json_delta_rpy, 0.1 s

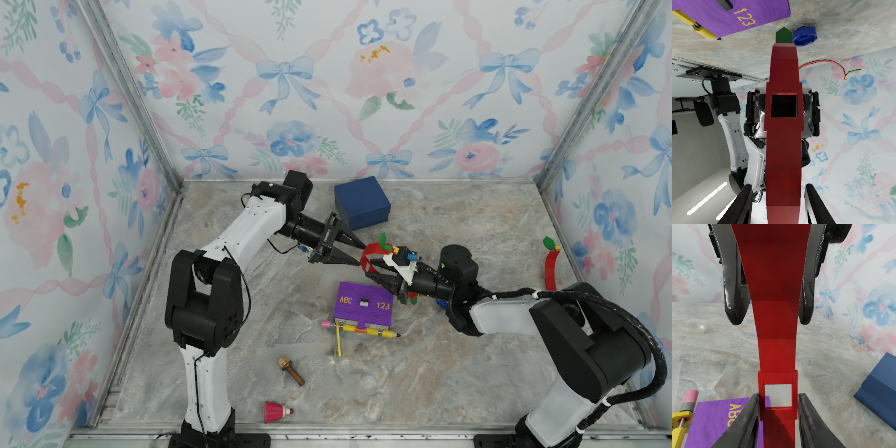R 335 -8 149, 37 92 -15, 92 -34 16, 28. L 334 28 209, -24 -90 -36, 93 -32 17, 37. Camera -119 70 881, 62 0 -78, 0 -100 0

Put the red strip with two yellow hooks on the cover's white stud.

{"right": {"grip": 0.26}, "left": {"position": {"x": -0.2, "y": 2.8, "z": 1.2}, "grip": 0.42}}
